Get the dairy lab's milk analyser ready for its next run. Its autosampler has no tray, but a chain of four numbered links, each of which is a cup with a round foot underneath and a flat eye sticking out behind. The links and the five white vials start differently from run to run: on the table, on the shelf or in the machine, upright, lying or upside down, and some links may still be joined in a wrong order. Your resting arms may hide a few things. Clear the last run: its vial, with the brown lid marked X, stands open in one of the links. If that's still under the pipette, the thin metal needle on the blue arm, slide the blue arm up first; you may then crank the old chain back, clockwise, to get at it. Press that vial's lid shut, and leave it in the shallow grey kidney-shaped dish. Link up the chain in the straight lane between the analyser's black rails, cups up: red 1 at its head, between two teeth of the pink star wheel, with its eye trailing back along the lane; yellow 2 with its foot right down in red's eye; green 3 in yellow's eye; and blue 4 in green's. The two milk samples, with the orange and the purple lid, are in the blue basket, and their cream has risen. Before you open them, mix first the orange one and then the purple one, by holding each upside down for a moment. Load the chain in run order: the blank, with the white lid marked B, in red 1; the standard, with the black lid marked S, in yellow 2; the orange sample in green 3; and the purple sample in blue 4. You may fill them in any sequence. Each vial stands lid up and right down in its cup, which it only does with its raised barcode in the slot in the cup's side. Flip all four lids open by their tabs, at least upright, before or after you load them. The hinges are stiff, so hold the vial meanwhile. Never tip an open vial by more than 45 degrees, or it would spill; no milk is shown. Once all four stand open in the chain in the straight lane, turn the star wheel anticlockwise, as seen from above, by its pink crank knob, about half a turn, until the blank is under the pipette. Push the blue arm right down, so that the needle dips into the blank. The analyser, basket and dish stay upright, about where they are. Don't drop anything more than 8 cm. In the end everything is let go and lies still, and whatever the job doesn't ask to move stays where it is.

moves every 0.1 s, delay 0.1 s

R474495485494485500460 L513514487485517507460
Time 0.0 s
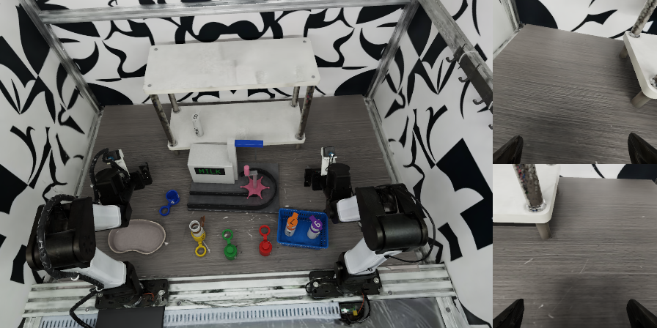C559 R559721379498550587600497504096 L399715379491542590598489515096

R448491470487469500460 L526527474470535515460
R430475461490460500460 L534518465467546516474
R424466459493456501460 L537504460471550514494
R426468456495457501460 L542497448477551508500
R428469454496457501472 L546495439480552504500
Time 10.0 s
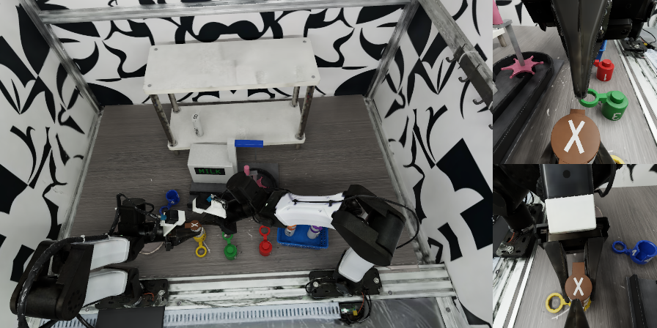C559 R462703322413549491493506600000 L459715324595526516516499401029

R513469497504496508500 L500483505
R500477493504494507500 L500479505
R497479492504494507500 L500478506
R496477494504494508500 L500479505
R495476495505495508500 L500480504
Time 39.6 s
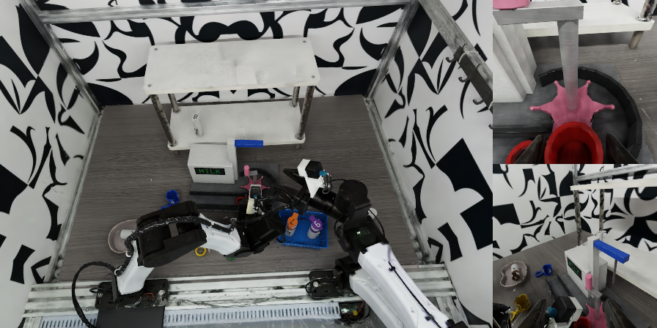C559 R517671340418507556557509582056 L503725353505535593600501494056

L496488499502497500500
L494488496502496501500
L492483490502496501500
L490479486502496502500
L490472480502496502500
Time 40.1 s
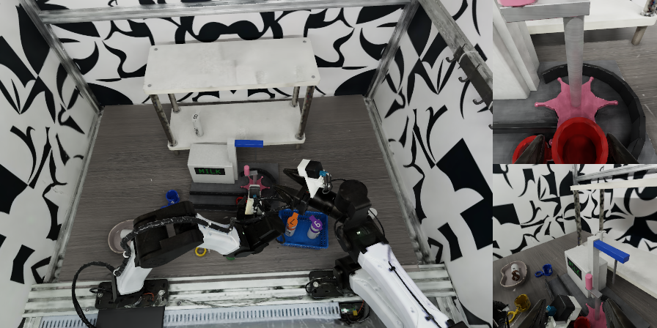C559 R517671340418507556557509582056 L502725351504538592600503494057

L489464477503495500500
L483460472502494497500
L479457467501494495500
L461466462499493495500
L444478460497493497500
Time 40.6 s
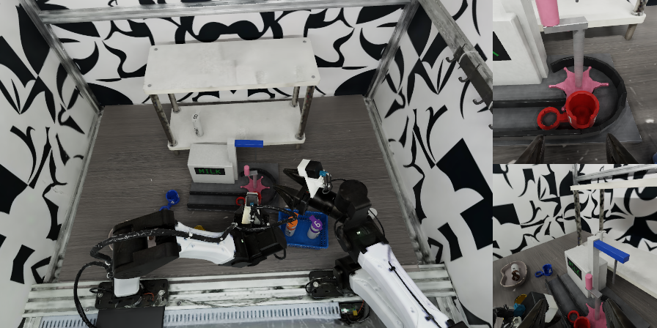C559 R517671340418507556557509582056 L499716339506543590600501493057

L428490463496491500509
L424496466496491500509
L426497470497489498505
L428498472497488495500
L438504475500491499500
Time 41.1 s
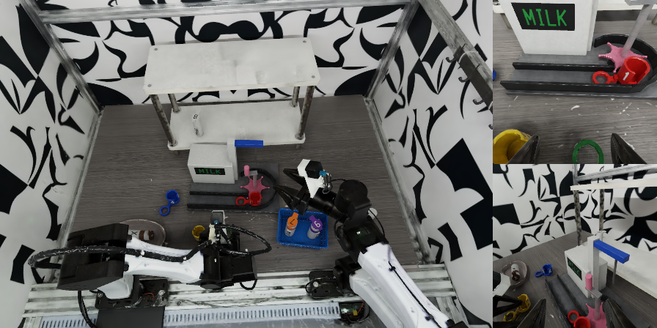C559 R517671340418507556557509582056 L474715323501552586600499500065

L447511476502495503500
L466507486504497504500
L482500495504497502500
L493493502505497500500
L497492503505499500500
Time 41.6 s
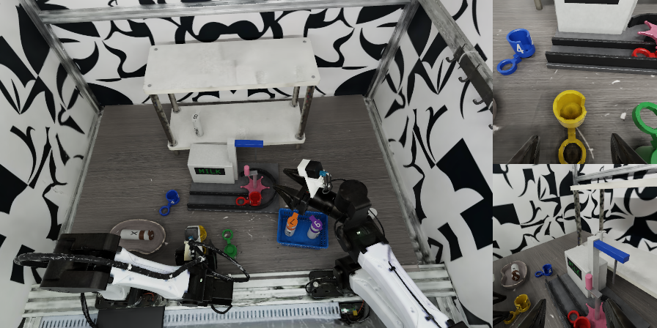C559 R517671340418507556557509582056 L460720314496554584600500505065

L498492504505500501500
L498492504504500502500
L499492504504500502500
L500492503504500501500
L502493503504501500500
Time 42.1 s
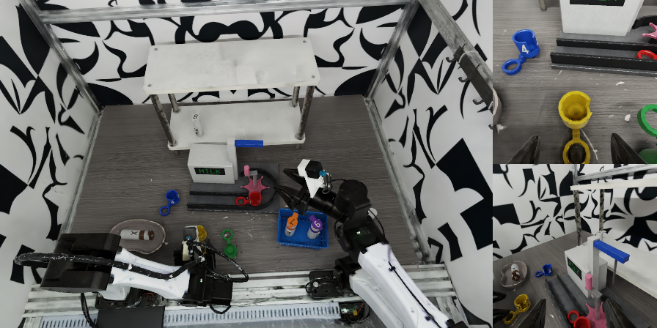C559 R517671340418507556557509582056 L458719314494553584600501506065

L504495502503501499500
L504497501
L503498500
L502499500
hold
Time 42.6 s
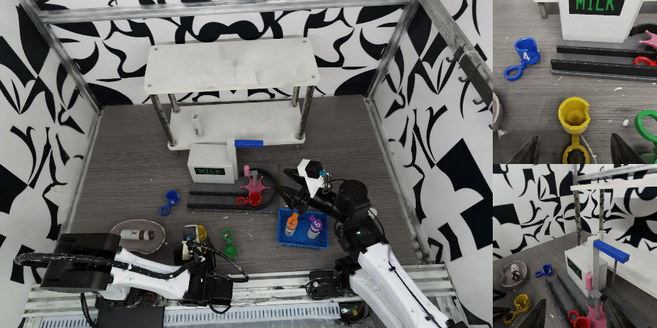C559 R517671340418507556557509582056 L459718315495550586600501506065

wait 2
L508511508499502498500
L515521517499503497500
L508525524500502498500
L499524527500501500500
L497517521500501501500
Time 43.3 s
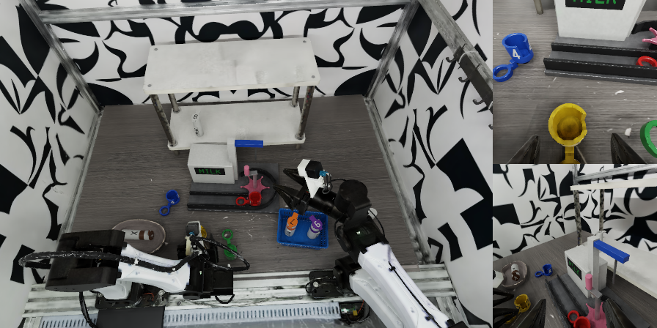C559 R517671340418507556557509582056 L459723320495551586600500506065

L497511516500501500500
L502506508
L501505504
L502503501
L500503501
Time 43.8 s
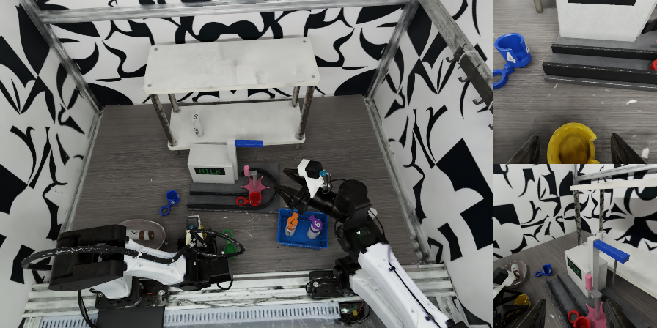C559 R517671340418507556557509582056 L458726325495551586600500506065

L498503501
L497503501
L498503500
hold
hold
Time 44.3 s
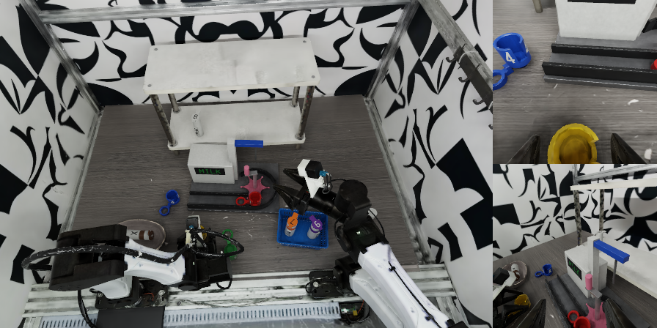C559 R517671340418506556557509582056 L458726325495551586600500506065

hold
hold
hold
L499501499500500501462
L499501500500500500462
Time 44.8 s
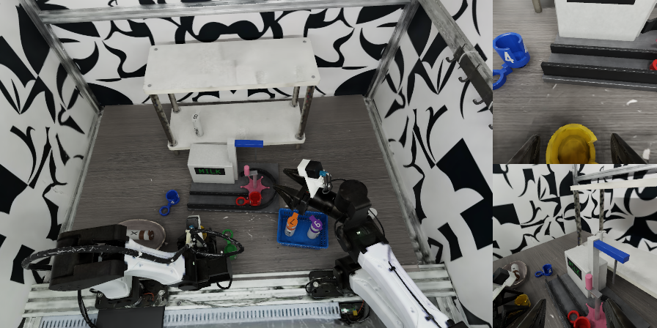C559 R517671340418506556557509582056 L458726325495551586600500506057

L499501500500500500479
L500501499500500500491
L499501499500499500491
L499501499500499500491
R496522495496508494510 L508489501499504501490
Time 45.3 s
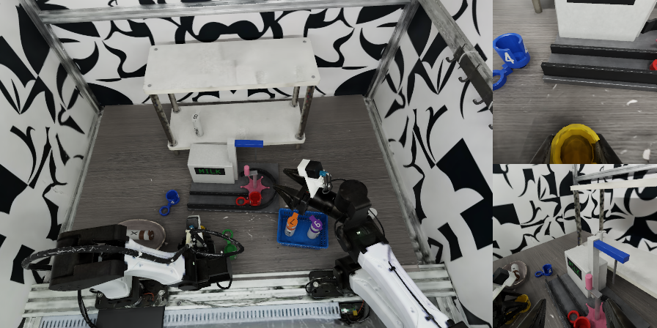C559 R517671340418506556557509582056 L458726325495550586600500506038

R491544489493515487510 L517477502498509502490
R479559477490514485506 L523470504498518501490
R478568474489514484500 L528468506498525499490
R476573474486512483500 L530474506498534500490
R474573472486510484500 L533481503498541501490
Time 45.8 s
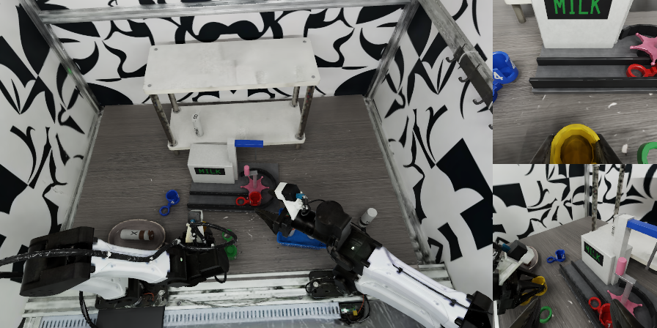C559 R504682327418519553555507583066 L462719327508553585600499491038

R474575469487509482500 L537480505502547501490
R473574466488507482500 L541474508506551499490
R476566467492505482500 L544471510508553497490
R476558469495503483500 L548468509509555494490
R482526483498504494500 L550471507509557493490
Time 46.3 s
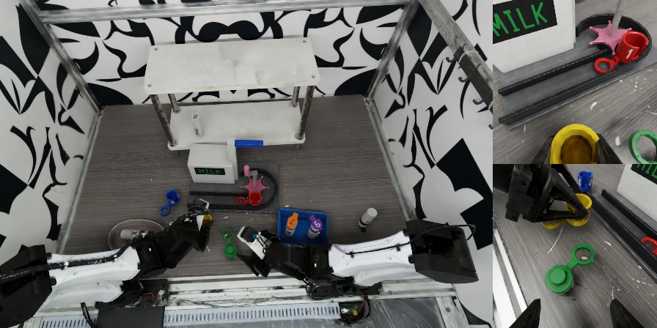C559 R492718307431557544553500584066 L465717332541558571586501449038

R487502496500505502500 L549475504508559492490
R496491505501506506500 L549478505507560492490
R500493505501504505500 L550475507507561489490
R501495503501503503500 L549476511507559487490
R502497502501502502500 L544483512506557487490
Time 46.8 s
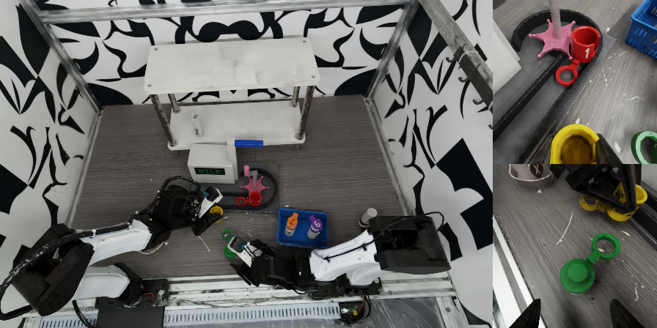C559 R488722304433560545555499583066 L474720339571562533545496411038

R502498502 L543485523506549487490
R502500501 L542484534507541487490
R502501500 L529483535511525489490
R502502499 L518476537518512489490
R503503499 L509473539524503490490
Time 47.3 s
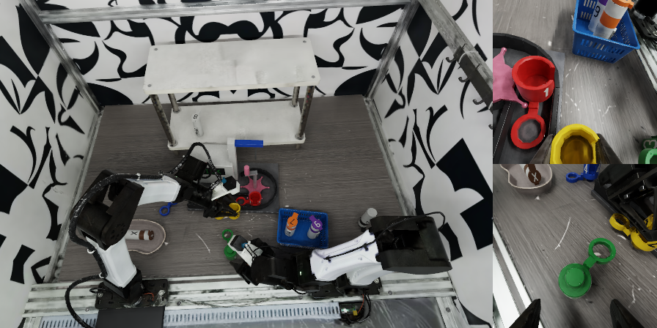C559 R488720305433558546557500582066 L487723341582554482495476403038

R503503499 L509473540524500491490
R502503500 L509473540522499491490
R501502500 L509473540522499491490
L509473540521498491490
L509473541521498491490
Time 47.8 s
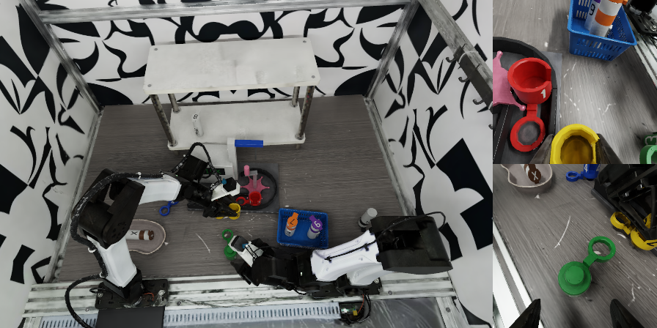C559 R488721305433558546557499583066 L487723341582554481492479403038

L507470526521498491490
L505466512521498491490
L504466512521498491490
L507459517517499492490
L510459520511500493490
L512467525508500494490
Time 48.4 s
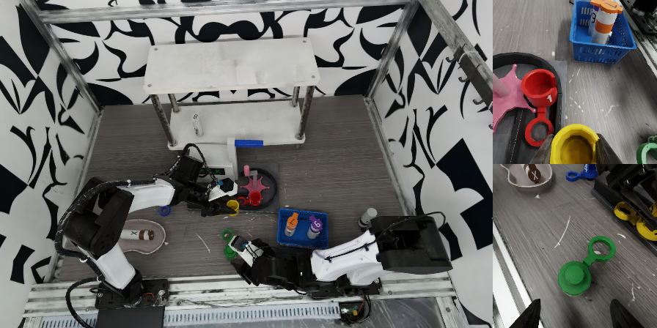C559 R488721305433558546557499583066 L486719342583554489493491401038

L513470529509501494490
L512477528508501494490
L509487521505501496490
L507495513503502497490
L506496510503502496490
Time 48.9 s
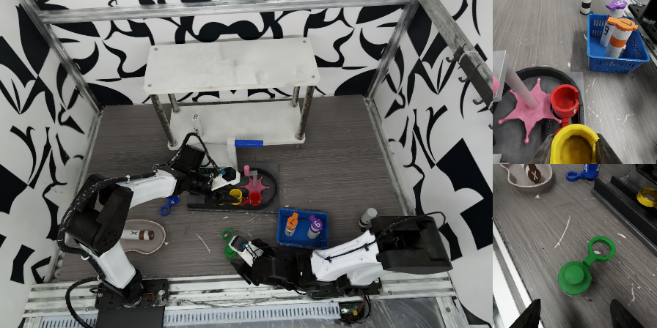C559 R488721305433558546556499583066 L489714349584553493495495400038

L506496509504502495490
L507496510505502495490
L508495510505502495490
L507493509505502494490
L507490508506502494490
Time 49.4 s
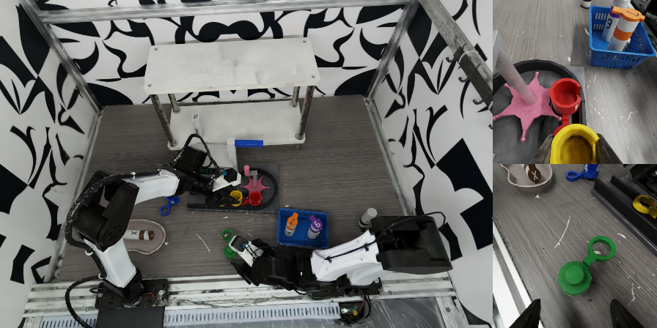C559 R488721305433558546556499583066 L489718350584554492495493400038

L507488508506502494490
L506488507505502495490
L506489506505502495490
L506489506505502495490
L505490506504502495490
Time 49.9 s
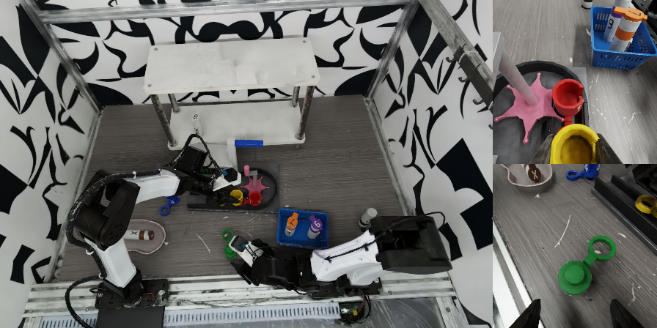C559 R488721305433558546556499583066 L489717350584553493495495400038

L504491504503502496490
L504492503502502497490
L503494502501501498490
L502497500
hold
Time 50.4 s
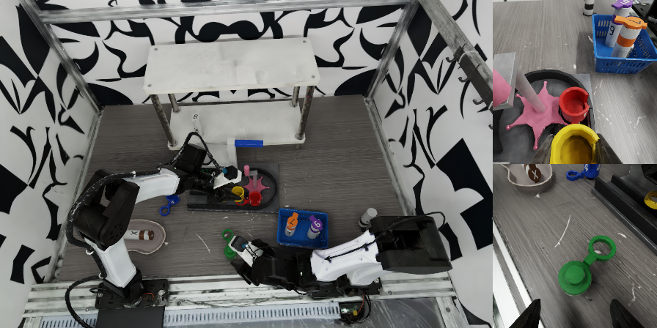C559 R488721305433558546556499583066 L491715352586551494493499400038

hold
hold
hold
L502504500499499499490
L504507500499498498490
L505509500499497497490
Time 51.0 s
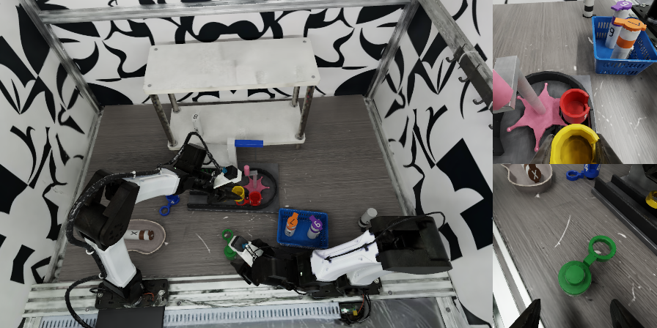C559 R488721305433558546556499583066 L491715353586550494493500400038

L503512498498497498490
L501513498
L501512498
L501512497
L500509496
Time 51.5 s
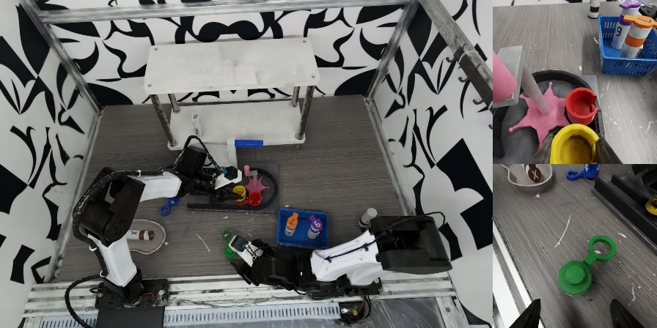C559 R488721305433558546556499583066 L492718354588548497496501400038

L500507495
L499506495
L499506494
L499506494
L499507494
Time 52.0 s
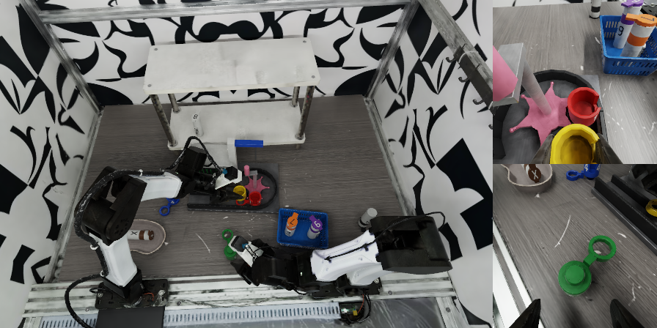C559 R488721305433558546556499583066 L492718354588547497496501400038

L499505495
L500503497
L501502498
hold
hold
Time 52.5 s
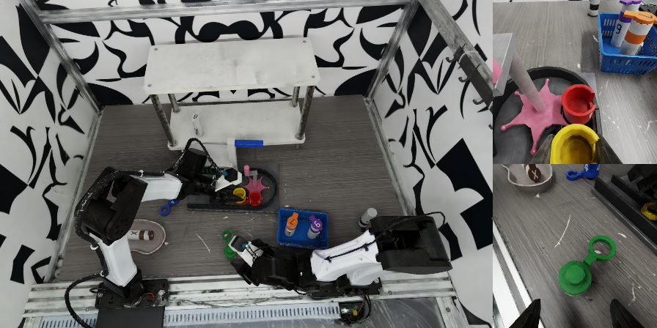C559 R488721305433558546556499583066 L492719353588548496496499400038

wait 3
L499503500
L499505501
L499507501
L500507501
L500507501
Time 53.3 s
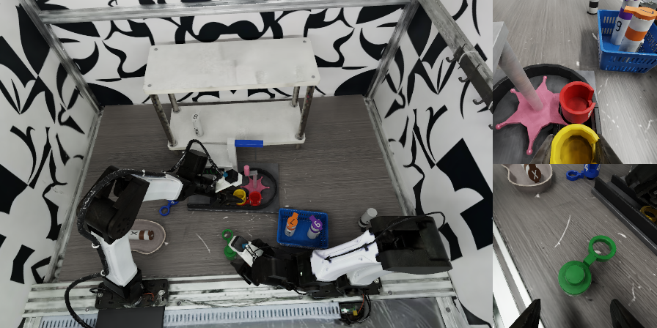C559 R488721305433558546556499583066 L492721352588548496496498400038

L500508502
L500507502
L500504501
L499503501
L499503501
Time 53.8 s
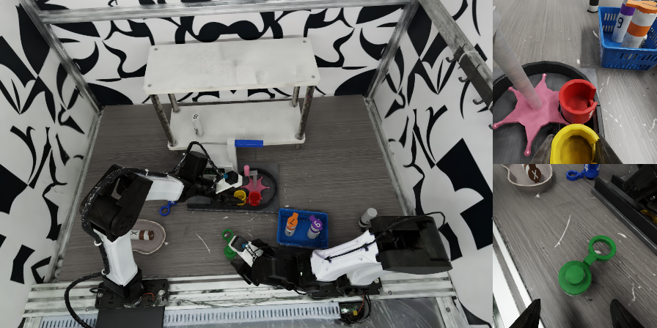C559 R488721305433558546556499583066 L492723353588547496496499400038

L499503501
L499503501
L499503501
L499503500
L499503501
L499503500
L500500500500500500490
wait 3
R488504504500499503500 L501495499
R476508507500498505500 L502490498
R473514511500499504500 L501491497500500500529
R472511513500499504500 L501492496499501500529
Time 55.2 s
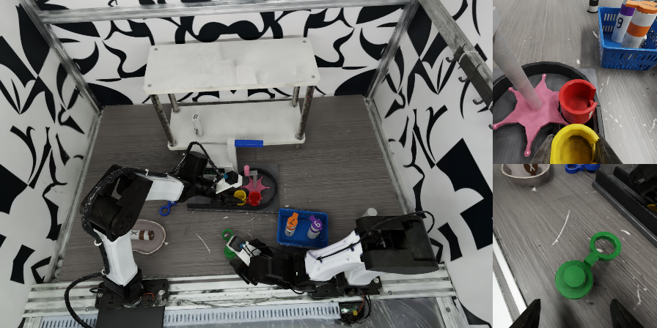C559 R487727306435561546556498583066 L492723353588547496496499400042

R473499511500499506500 L497491494499501501519
R475494509501499507500 L493490494499502501500
R481490504501499507500 L485485495
R486491501501499505500 L479479496
R489490501501499505500 L476470502503501497500
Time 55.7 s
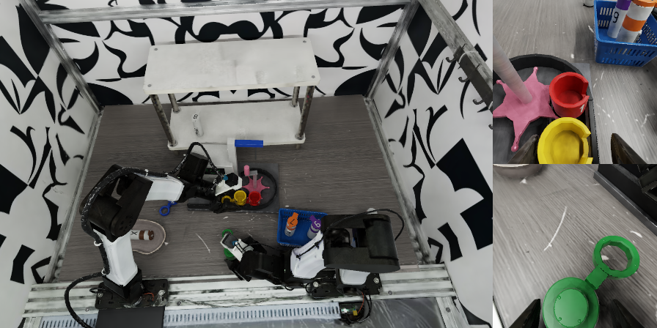C559 R483732310436561546557498582066 L490724350586550493495495400065

R489490501501499504500 L475466506504500496500
R490491501500500504500 L483472503503501496500
R491492501500500503500 L492478499503502496500
R493494501 L498482497503503497500
R496496500 L500482497503503496500
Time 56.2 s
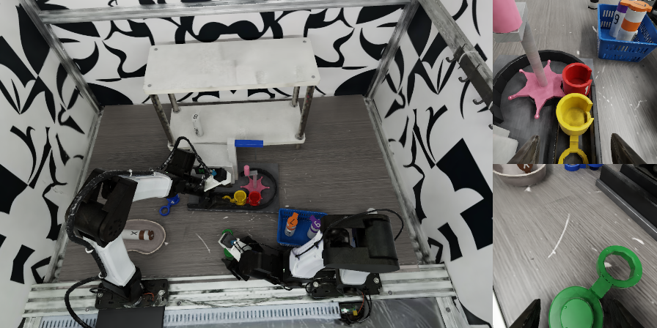C559 R480730310434559546557499582066 L483720353587550496498496400065

R498498500 L500482498503503496500
L500482498503502496500
L500484500503502497500
L500489501502501498500
L500496501
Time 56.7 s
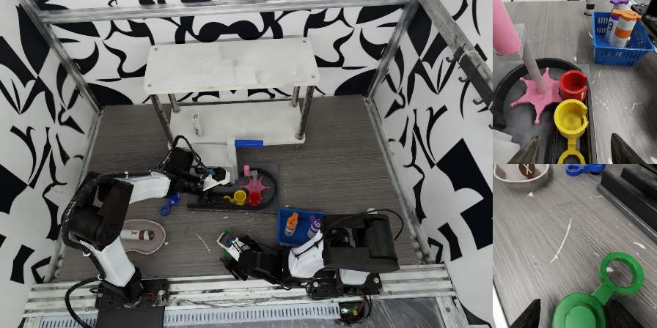C559 R479729310433559546557500582066 L483716352588548495496499400065

L501498502
L501498502
L501498503
L501499502
hold
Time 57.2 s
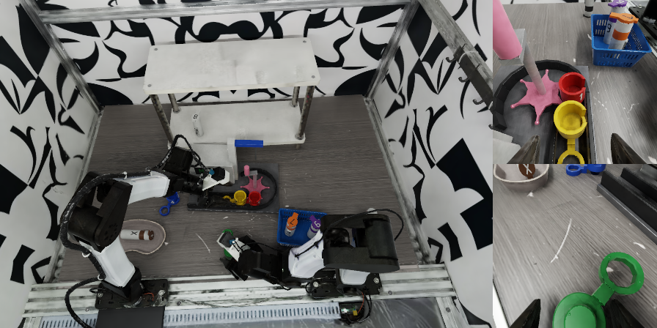C559 R479729310433559546557500582066 L483715352588547495495499400065

hold
hold
R501500500500500500463
R501500500500500500463
R501500500500500500479
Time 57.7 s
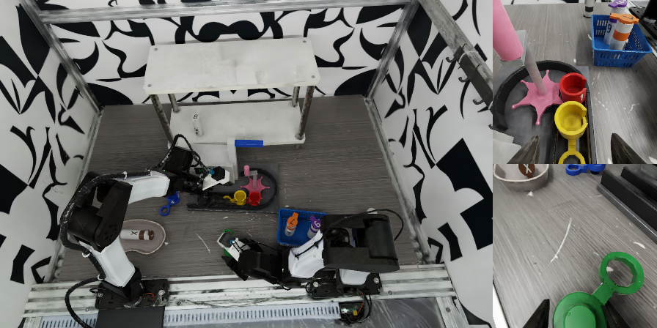C559 R480729310433559546557500583044 L483715352588547495495499400065

R500500500500500500490
R500500500500500500490
R501500500500500500490
R501487500501499500490 L493492482479495507500
R501475500 L487483463458490513500
R502468499519487489490 L482473450443485519500
R504470498535476478490 L480470443435482523500
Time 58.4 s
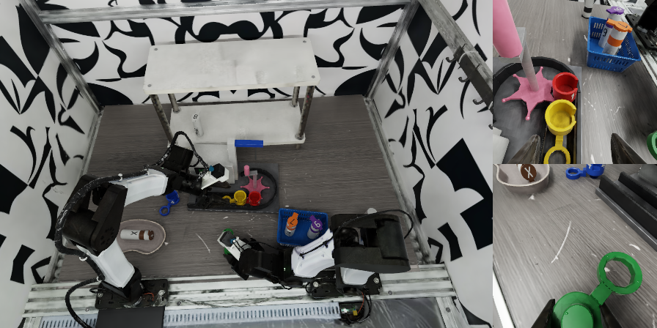C559 R480725310432558546555499583040 L482711348586550491500481402065

R509480499549468466490 L481474443435482526500
R511485499557464460490 L483478443436482527500
R509482502558464460490 L486479449439483529500
R507479504557465462490 L488478454442483530500
R505477507556467463490 L492480463446483531500
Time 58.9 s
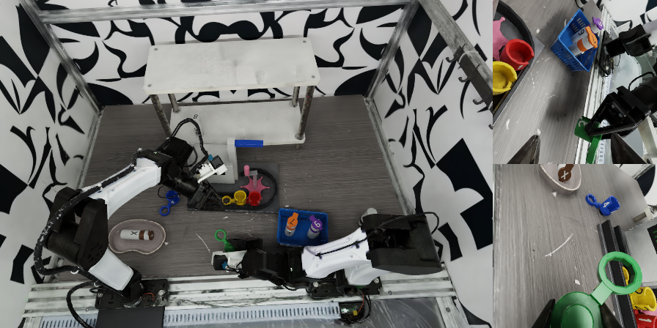C559 R482716309432554550511440579040 L478698334578555471528428437065

R504476508555468464490 L495485468447484532500
R503475511555469463490 L500494478454487530500
R502474513555470463490 L504500486461490527500
R503474517547476468490 L502504488473493520500
R503475519539482475490 L498505488482496514500
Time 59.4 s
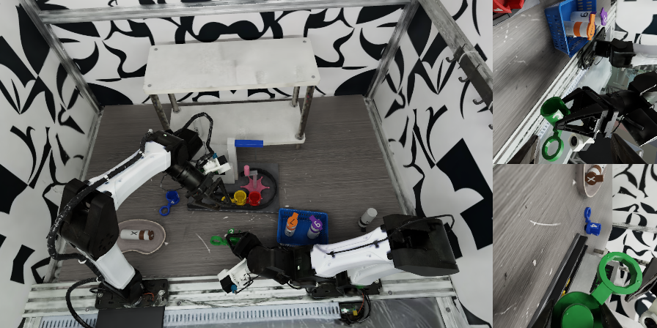C559 R484708312431547555457412521040 L481690330570556456554418481065

R501481514526489484490 L494506488487498510500
R499488506516493490490 L495506490491499508500
R497493502508496495490 L495506492492500507500
R497494501505498498490 L496507492493500507500
R497493501 L497506493495501506500
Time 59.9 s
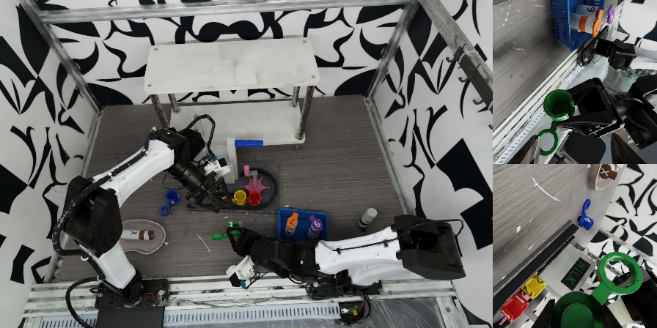C559 R486704316432544559441420492040 L481690328568556453560420491065

R497494501 L498505495497501504500
R497494501 L498502497
R498496501
R499497501
R499498500
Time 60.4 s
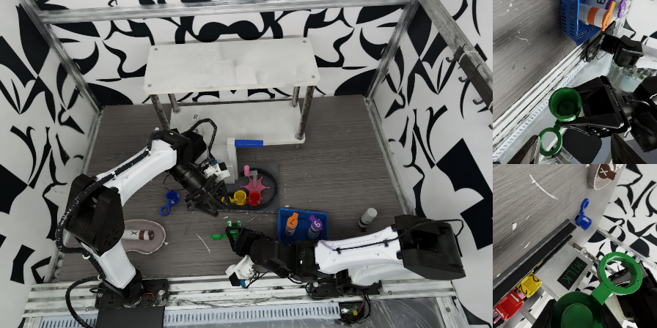C559 R485703317432543559440420490040 L480691326565557450563423494065

hold
hold
hold
hold
hold
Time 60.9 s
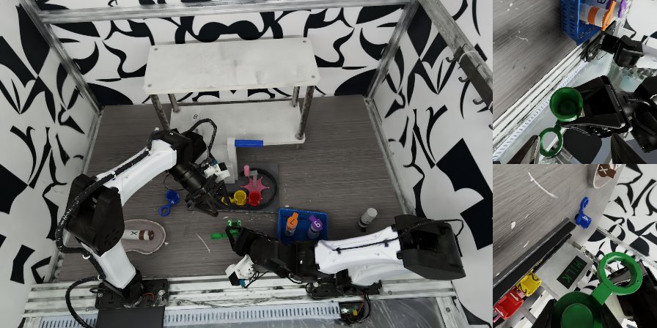C559 R485702317432543560441420490040 L480691326565557450563423494065

hold
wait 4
L511511500501498498500
L520523498501496497500
L523529489499496498500
L523526481497497498500
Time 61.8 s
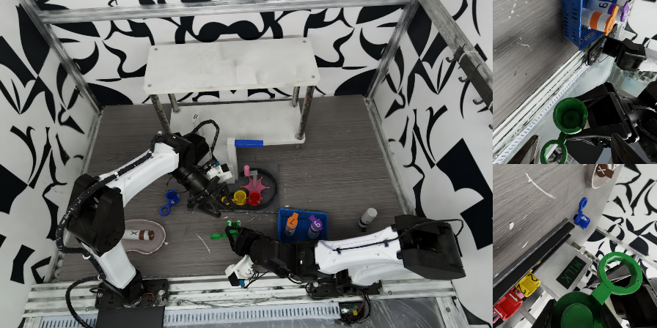C559 R485702317432542560441420490040 L482696326565558451564423493065

L519514484498498497500
L515505487499498497500
L510497493500498496500
L506494495500498496500
L504492497499498496500
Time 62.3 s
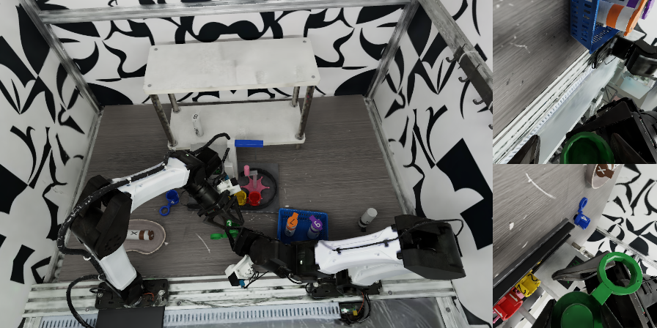C559 R485702317432542560441420490040 L488704321564558450565424495065

L502492496499499497500
L501492495499499497500
L501493495
L501494495
L501496497
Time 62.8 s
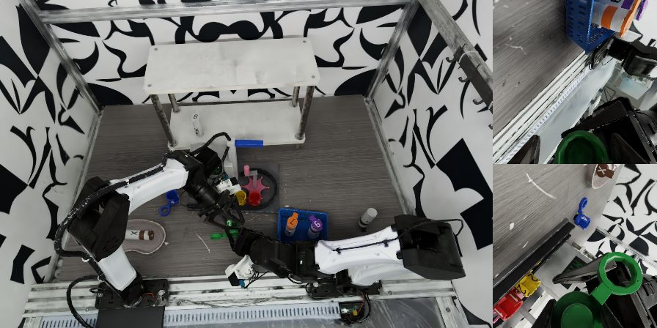C559 R485702317432542560441420490040 L488703320566557450563423496065

L501498498
hold
hold
hold
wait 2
L500500500500500500462
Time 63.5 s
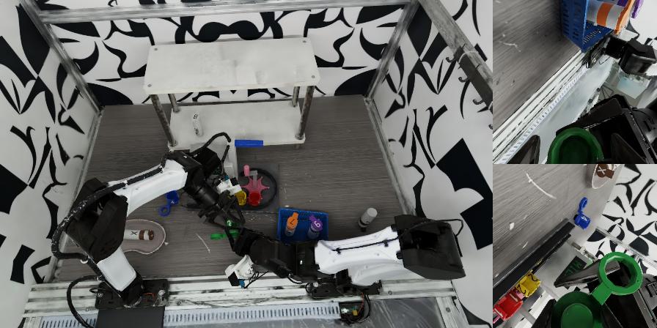C559 R485702317432542560441420490040 L488702320567555450562422496065

L500501500500500500462
L500501500500500501479
L500500500500500500489
L500500500500500500489
L500500500500500500489
R500500500500500500518
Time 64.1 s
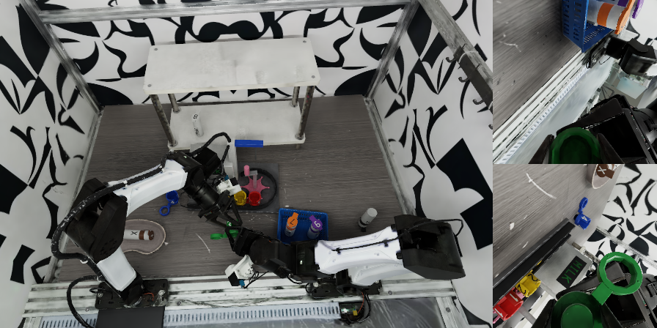C559 R485702317432542560441420490040 L488702320567556450562422496039

R500500500500500500518
R500500500500500500513
hold
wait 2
R513502495499502497500
R526502490499504494500
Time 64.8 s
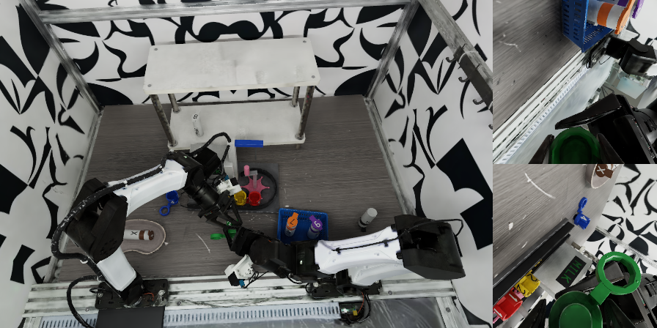C559 R485702317432542560441420490055 L488702320567556450562422496039

R528493483500502497500
R526487481500500500500
R519496488
R515506497500502496500
R511513503500503494500 L497503517520504493490
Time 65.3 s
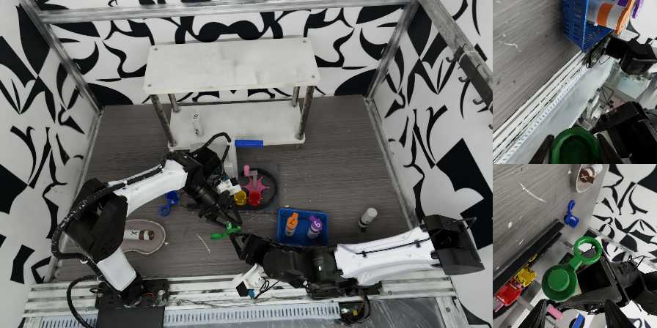C559 R490695309428539558446416489055 L488702320567556450562422496039

R509511503500503494500 L494505534540508487490
R507510502500502495500 L492507551558510484490
R506509502500502496500 L491507564568510483490
R505506502500501497500 L492507569569509487490
R503505501 L492507570568508490490
